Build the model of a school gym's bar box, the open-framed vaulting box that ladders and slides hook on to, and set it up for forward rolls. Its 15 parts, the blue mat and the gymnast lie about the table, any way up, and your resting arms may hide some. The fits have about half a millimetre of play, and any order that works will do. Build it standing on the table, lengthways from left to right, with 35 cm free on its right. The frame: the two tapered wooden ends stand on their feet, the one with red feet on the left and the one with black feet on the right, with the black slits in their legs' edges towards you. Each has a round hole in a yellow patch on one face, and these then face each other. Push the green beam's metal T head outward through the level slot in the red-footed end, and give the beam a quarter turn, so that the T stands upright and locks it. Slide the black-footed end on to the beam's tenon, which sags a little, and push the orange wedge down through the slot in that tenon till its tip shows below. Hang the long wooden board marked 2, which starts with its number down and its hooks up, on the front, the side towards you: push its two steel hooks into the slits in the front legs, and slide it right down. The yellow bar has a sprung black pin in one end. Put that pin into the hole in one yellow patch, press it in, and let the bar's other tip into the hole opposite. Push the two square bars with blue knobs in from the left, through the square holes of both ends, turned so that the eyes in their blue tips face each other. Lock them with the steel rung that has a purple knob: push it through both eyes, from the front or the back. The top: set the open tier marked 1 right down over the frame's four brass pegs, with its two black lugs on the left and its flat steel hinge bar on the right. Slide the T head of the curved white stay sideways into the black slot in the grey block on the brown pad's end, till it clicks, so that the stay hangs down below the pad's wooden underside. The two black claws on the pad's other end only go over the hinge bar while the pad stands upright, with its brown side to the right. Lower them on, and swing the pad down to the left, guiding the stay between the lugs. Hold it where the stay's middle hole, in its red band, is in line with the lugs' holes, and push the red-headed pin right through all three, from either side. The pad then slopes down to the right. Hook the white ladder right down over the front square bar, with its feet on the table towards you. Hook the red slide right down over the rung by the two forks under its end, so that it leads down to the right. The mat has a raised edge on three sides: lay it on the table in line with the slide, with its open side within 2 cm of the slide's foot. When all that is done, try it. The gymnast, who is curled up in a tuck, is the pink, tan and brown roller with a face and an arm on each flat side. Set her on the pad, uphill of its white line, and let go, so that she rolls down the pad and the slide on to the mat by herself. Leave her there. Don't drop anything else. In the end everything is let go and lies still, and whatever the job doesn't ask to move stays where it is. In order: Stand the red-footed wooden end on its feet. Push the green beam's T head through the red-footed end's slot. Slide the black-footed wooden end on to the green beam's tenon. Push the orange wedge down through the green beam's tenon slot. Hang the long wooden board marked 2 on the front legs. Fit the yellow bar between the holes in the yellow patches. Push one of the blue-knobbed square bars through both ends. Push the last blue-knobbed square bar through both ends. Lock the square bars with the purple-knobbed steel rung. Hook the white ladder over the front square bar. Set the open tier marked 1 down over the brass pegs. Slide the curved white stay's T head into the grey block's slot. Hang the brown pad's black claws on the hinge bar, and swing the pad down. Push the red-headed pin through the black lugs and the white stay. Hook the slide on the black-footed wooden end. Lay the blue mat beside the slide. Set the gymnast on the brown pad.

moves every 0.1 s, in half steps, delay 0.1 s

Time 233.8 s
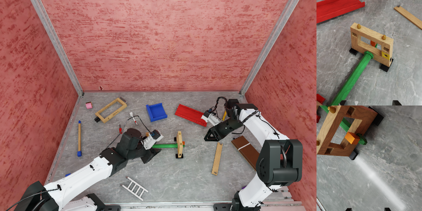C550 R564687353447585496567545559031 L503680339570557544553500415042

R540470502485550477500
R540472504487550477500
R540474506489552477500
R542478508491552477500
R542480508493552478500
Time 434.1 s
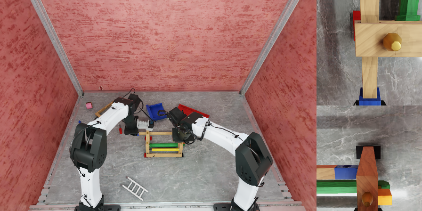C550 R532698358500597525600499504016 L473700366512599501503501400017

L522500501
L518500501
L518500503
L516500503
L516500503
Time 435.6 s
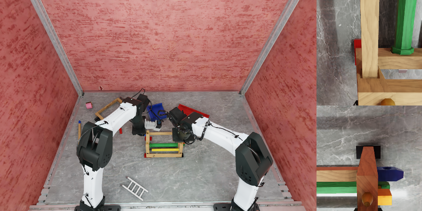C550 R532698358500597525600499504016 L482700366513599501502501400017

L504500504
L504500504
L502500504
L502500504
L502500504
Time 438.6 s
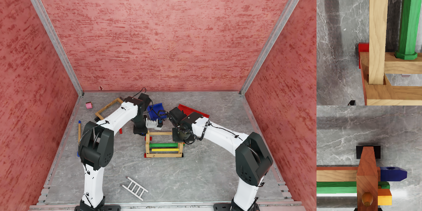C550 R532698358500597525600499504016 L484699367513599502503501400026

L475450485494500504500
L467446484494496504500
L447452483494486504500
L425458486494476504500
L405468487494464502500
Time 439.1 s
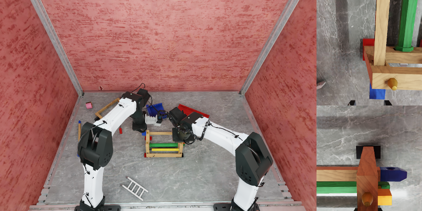C550 R532698358500597525600499504016 L483693368513599503505502400026

L394468488498456500500
L421474482498466502500
L423480480498466500500
L421484482500462500500
L435486478500470500500
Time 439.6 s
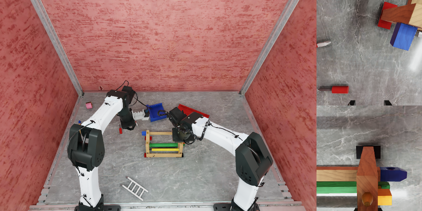C550 R532698358500597525600499504016 L467691370512599504530500405026

L423482482502464500500
L419482482504460500500
L435486476502468500500
L425486474502464500500
L423488474502460500500
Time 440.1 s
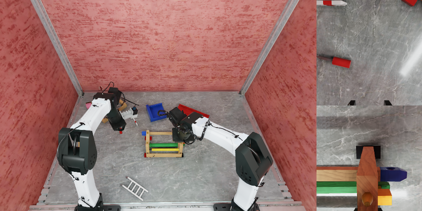C550 R532698358500597525600499504016 L453691370512599508552501415026

L412490467502454500500
L402490465504448500500
L404490461504446500500
L408492459504448500500
L412494457504448500500
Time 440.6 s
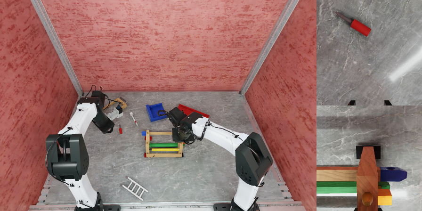C550 R532698358500597525600499504016 L437692366510599513576501435026

L414496453504448502500
L417498447504448502500
L419498445504446502500
L419498443504446502500
L421500442504446502500
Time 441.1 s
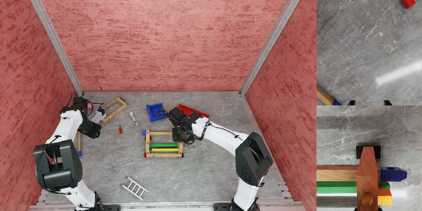C550 R532698358500597525600499504016 L421693359506598517594500465026

L425502438504446502500
L429504436504446502500
L436504434506450502500
L443504439504454504500
L457502448504462504500
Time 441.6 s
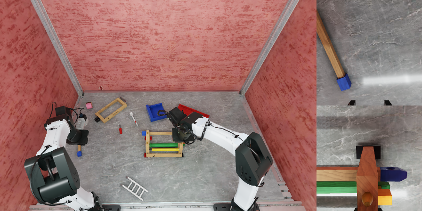C550 R532698358500597525600499504016 L408695350501598521600499499026

L464500456504470504500
L470502458502474504500
L474502459500476504500
L480500463500480504500
L482500463500484504500
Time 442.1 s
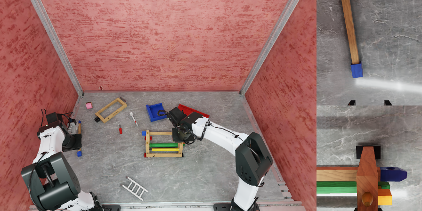C550 R532698358500597525600499504016 L402696345497597523598499518026

L486498467500488504500
L488500467500490504500
L488500467500488504500
L486502465498488504500
L488500467498488504500
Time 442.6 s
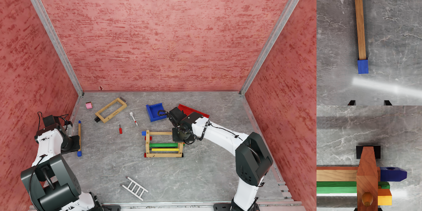C550 R532698358500597525600499504016 L400696343496597524597498524026

L491498473498492504500
L497498476498496504500
L497498476
L497498476
L497498476
L497498476
L497498476
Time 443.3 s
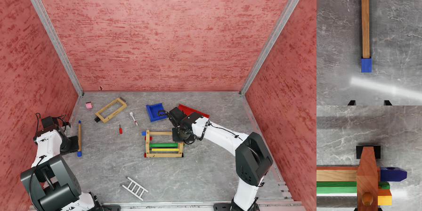C550 R532698358500597525600499504016 L399697342495597524596498528026

L497498480
L499500486
L501504490
L502504492
L502504492
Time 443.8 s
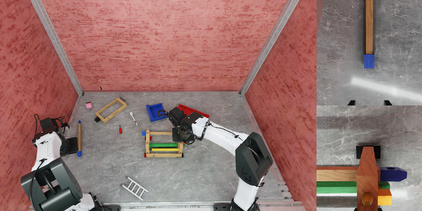C550 R532698358500597525600499504016 L398696340493597525596499530026

L502504492
L502504492
L502502492
L502502494
L502502494
L502502494
L502502494
L502502494
L502502494
L502502494
L502502496
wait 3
L498526506500500500523
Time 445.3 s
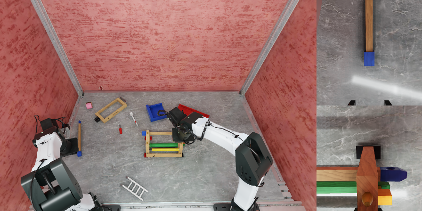C550 R532698358500597525600499504016 L399696339493597524596500529026

L497554512500500500523
L495574518500500500513
L491576526
L488560529
L488546531506500504500
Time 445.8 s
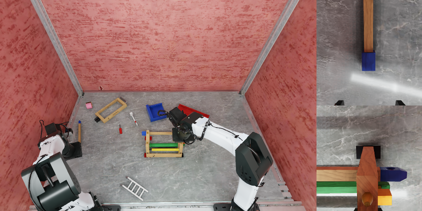C550 R532698358500597525600499504016 L399707338495598521596499529048

L488538531508500504500
L492532528506500502500
L495532522
L497530522
L499530520
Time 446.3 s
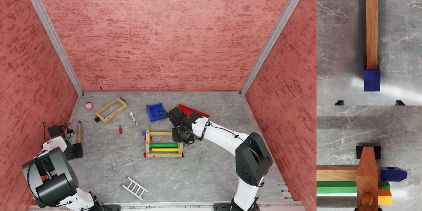C550 R532698358500597525600499504016 L397712341493597523596500529048

L499524516
L499522516
L499524514
L501528514
L501528512
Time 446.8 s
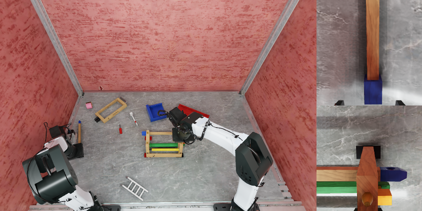C550 R532698358500597525600499504016 L397715342493597524596500528048

L501522512
L501516512
L501514510
L503512510
L504512508
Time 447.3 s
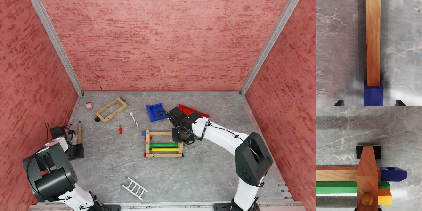C550 R532698358500597525600499504016 L397717343493597524596500528048

L504514508
L504514508
L504514508
L504512508
L504512506
L502510506
L500506506
L502508506
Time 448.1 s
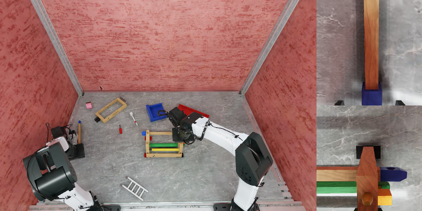C550 R532698358500597525600499504016 L397717343493597524596500528048

L502508506
L502508504
L502508504
L502508504
L502508504
L502508504
L502506504
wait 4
L500500502500500500460
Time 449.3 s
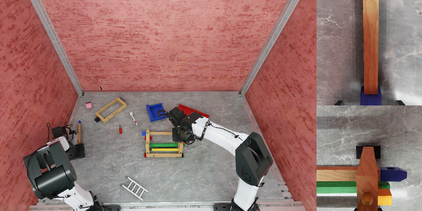C550 R532698358500597525600499504016 L397718343493597524596500529048

L500500500500500500460
L500498500500500500470
L500498500500500500485
L500498500500500500485
L500498500500500500485
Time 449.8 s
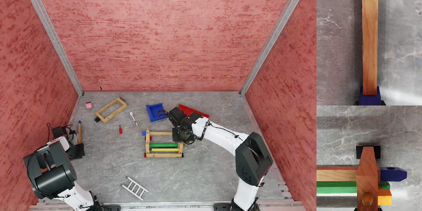C550 R532698358500597525600499504016 L397719343493597523596500529016

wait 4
L498490500
L498482500
L500464500
L500446502500504500490
L504426502502512502490
L508414506504522504490
L516412505502536506490
L524416501500548508490
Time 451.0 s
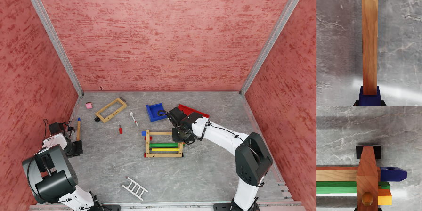C550 R532698358500597525600499504016 L397710344494597523597500525017

L530422498498554508490
L534424496498558506490
L534426496500560506490
L536426496502562504490
L538430492502564504490
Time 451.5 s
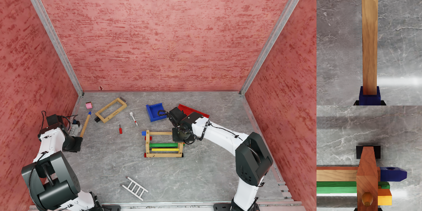C550 R532698358500597525600499504016 L401697344496597523600506495017

L540432492502564504490
L542436492502564504490
L542440492502564502490
L540446492502564502490
L540450492502562500490
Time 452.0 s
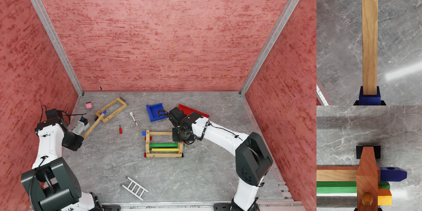C550 R532698358500597525600499504016 L407688343501598522591508460017

L540456492502564500490
L540460494502564500490
L540468494502564498490
L540476496502564496490
L538486498500562494490
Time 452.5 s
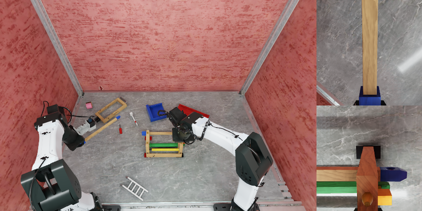C550 R532698358500597525600499504016 L412683343506598519571509430017

L538496500498562494490
L536508504498564492490
L536518504497564490490
L534530506497562488490
L534536506497560486490
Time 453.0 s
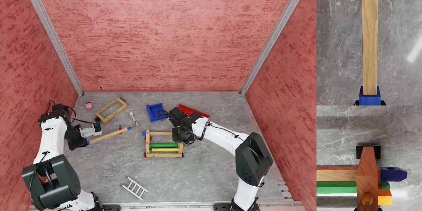C550 R532698358500597525600499504016 L417685343513598512542505410017

L528526506501546488490
L526526503501538488490
L526526501501532488490
L526532497497530486490
L526532495497526486490
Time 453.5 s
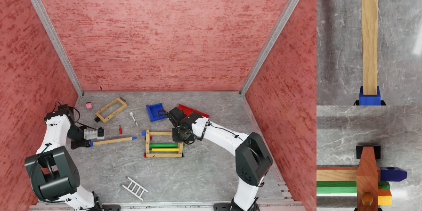C550 R532698358500597525600499504016 L419691345518598507519504402017

L522524495497520488490
L522518493497518488490
L522518493497516488490
L522520493497514488490
L523522491497514486490
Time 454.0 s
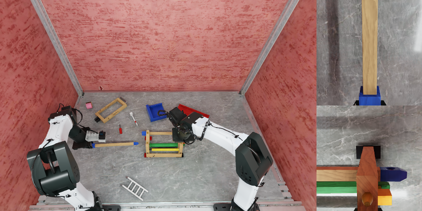C550 R532698358500597525600499504016 L420695345520598504510502400017

L523516491497512488490
L521510491497508488490
L519504491497506488490
L519502491497504488490
L519502491497504488490
